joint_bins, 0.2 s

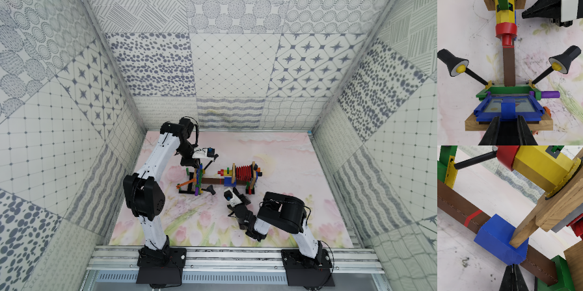R joints 62 124 32 77 51 -21, 294 -16 48, 96 19 -18, 26 -81 52, 0. L joints -14 107 108 -84 18 79, 350 167 204, 0 -34 -94, -100 7 -2, 20. Camera -95 65 906, 62 1 -78, 1 -100 0

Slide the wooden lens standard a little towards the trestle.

123 128 127 130 123 128 0 128 128 128 128 128 128 53
